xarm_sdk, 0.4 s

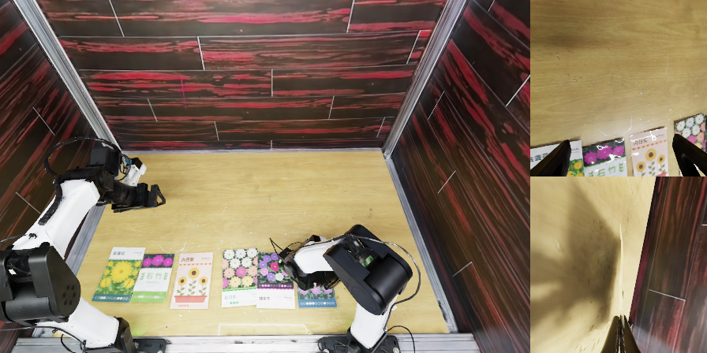R 216 -310 56, 37 -81 -46, 18 -42 89, 3. L 370 288 175, 36 -26 -90, -5 -96 26, 94. Camera -115 -64 883, 63 0 -77, -1 -100 -1
right.set_servo_cartesian([215.6, -309.9, 56.1, 117.4, -0.6, 24.1])
right.set_gripper_position(28)
left.set_servo_cartesian([370.0, 287.8, 174.9, 164.0, -21.1, 2.9])
left.set_gripper_position(835)

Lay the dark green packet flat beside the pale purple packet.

right.set_servo_cartesian([212.5, -310.3, 57.1, 116.6, 0.7, 24.5])
right.set_gripper_position(0)
left.set_servo_cartesian([383.5, 315.2, 173.9, 171.6, -25.8, 1.8])
left.set_gripper_position(846)
